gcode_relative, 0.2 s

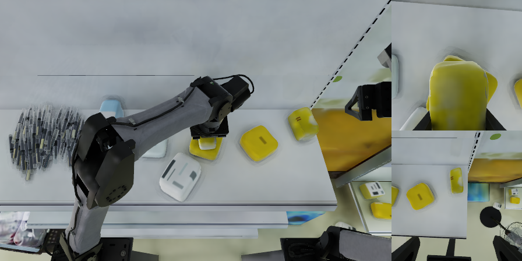R 275 -350 297, 43 3 -90, 2 -100 -2, 92. L 328 -1 92, 25 4 -97, 9 -100 -2, 47. Camera -17 31 715, 49 0 -87, 0 -100 0

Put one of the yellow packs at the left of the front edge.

T2 G91 G1 X-5.6 Y15.8 Z27.8 A0.2 B0.3 C-1.0 S3.4
